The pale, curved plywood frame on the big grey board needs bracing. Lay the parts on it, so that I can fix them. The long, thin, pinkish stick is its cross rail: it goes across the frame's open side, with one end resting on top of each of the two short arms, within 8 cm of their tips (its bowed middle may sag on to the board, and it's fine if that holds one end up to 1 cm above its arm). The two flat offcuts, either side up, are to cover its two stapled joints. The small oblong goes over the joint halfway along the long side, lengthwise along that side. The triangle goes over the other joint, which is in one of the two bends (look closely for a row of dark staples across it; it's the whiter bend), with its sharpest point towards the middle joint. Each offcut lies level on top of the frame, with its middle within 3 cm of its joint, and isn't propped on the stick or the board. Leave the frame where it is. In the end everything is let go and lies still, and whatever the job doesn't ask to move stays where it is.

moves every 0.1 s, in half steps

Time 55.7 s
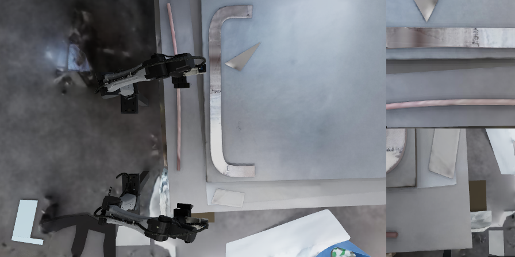C592 R514925156547588501499501400093 L512925306547588503503501400093

L524506511502494494493
L547512519503488490493
L587540537502476486500
L619564552500464485500
L635588558499454487500
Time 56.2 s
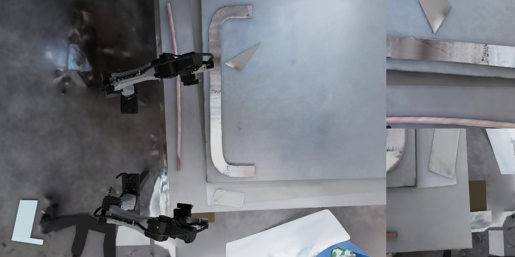C592 R514925156547588501499501400093 L523934311549587508514501401087

L641594560499448487500
L639594559499446487500
L635592558500442485500
L631594557501442488500
L628596556501442490500
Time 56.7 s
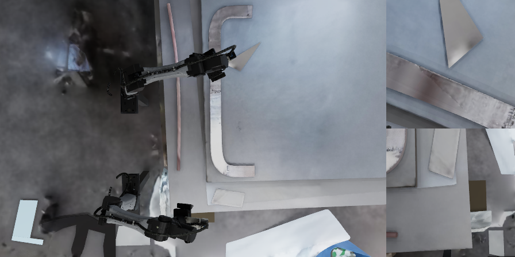C592 R514925156547588501499501400093 L547958320542588521543501410087

L626588554503448490500
L626580554505452491500
L610566545505462491500
L597558539504468493500
L572544531504476495500
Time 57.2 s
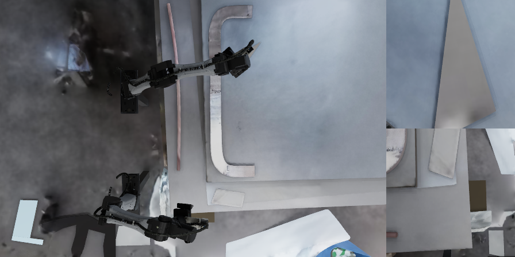C592 R514925156547588501499501400093 L569977329537588531563500422087

L561532525504482495500
L539520517503488497500
L526514511502492499500
L512508508502494499500
L507504506504494501500
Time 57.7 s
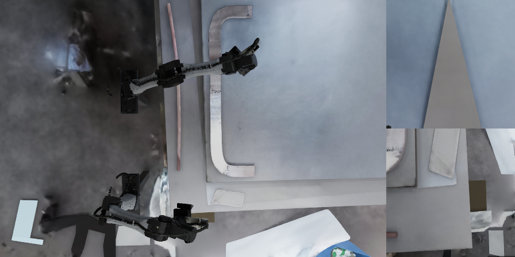C592 R514925156547588501499501400093 L576981331538587533567499426087

L503504505
L503504505
L501504502
L501506502
L500506500
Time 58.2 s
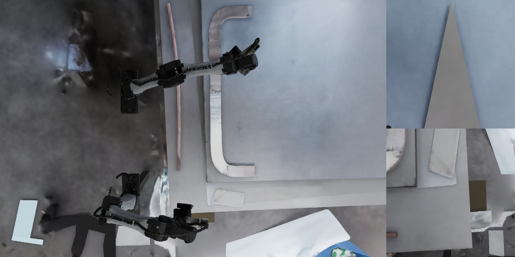C592 R514925156547588501499501400093 L577981332537586534568500427087

L498506499
hold
hold
hold
hold
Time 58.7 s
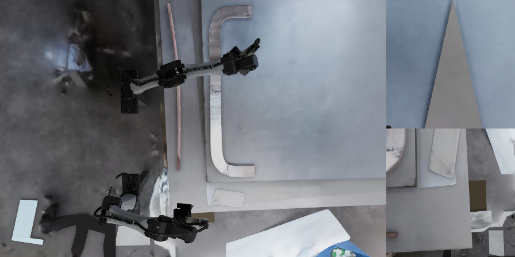C592 R514925156547588501499501400093 L577982332536586535569501427087

L506506502499500498500
L510512503500500494500
L513532504500500494500
L515552504500500494500
L505568504
L498572501499500502500
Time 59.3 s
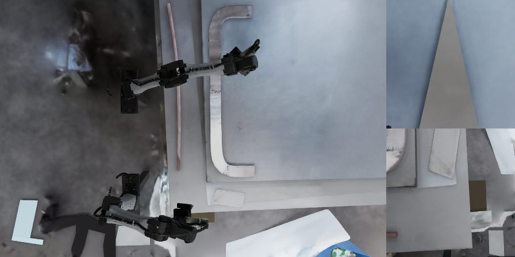C592 R514925156547588501499501400093 L578988332537586535569500427087

L496558501
L499540502
L499528502500500500500
L498524501
L498518501
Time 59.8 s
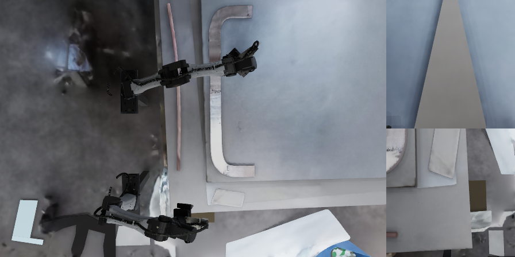C592 R514925156547588501499501400093 L578994332536586535569501427087

L498514501
L496512501
L496512501
L496514501
L496514501
L496512501
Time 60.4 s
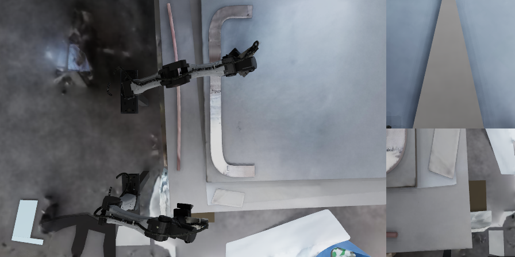C592 R514925156547588501499501400093 L578994332537586536569500427087

L492512500
L490512499
L490512497
L489512495496502505500
L487512494496502505500
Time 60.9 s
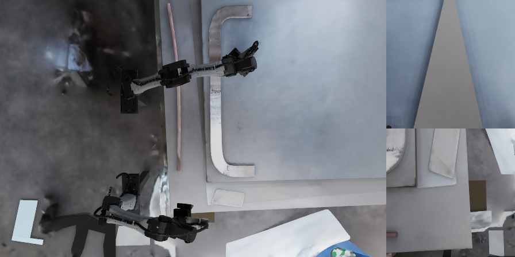C592 R514925156547588501499501400093 L579994332538585537569500428087

L487510494496502505460
L488512492496502507460
L488512490494502507460
L488512490494502507460
L490510493494502507460
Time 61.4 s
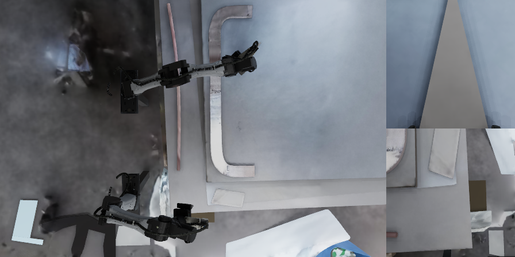C592 R514925156547588501499501400093 L579994333539584537569500428053

L490508493496502505460
L486502492496502507490
L482496491495502509490
L477476492494502513490
L474456491494502515490
L483434495497500510490
L502416501501500498490
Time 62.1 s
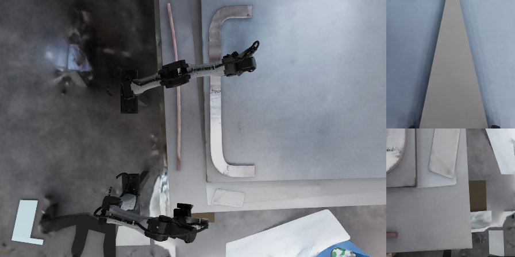C592 R514925156547588501499501400093 L574993330530590532568504427053

L519412507506500487490
L530410512507498481490
L534418513508498479490
L539418515509498475490
L539424515509498475490
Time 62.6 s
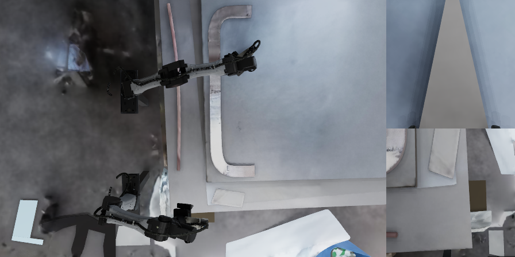C592 R514925156547588501499501400093 L573991329527591531568505427053

L537430515509498475490
L537428515509498475490
L539428515509498475490
L537430515511498476490
L532438513510498480490
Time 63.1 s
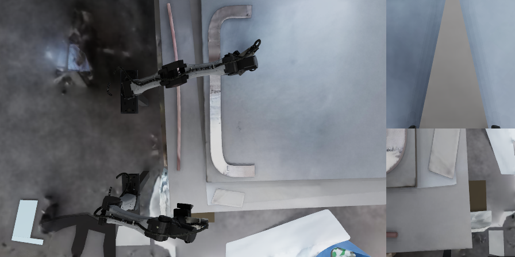C592 R514925156547588501499501400093 L575986330532589532568502427053

L520456512508498486490
L510480509504498493490
L501502504
L496512501
L496512499
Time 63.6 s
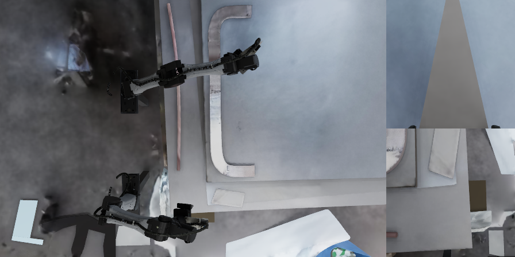C592 R514925156547588501499501400093 L578981331537586535569500427053

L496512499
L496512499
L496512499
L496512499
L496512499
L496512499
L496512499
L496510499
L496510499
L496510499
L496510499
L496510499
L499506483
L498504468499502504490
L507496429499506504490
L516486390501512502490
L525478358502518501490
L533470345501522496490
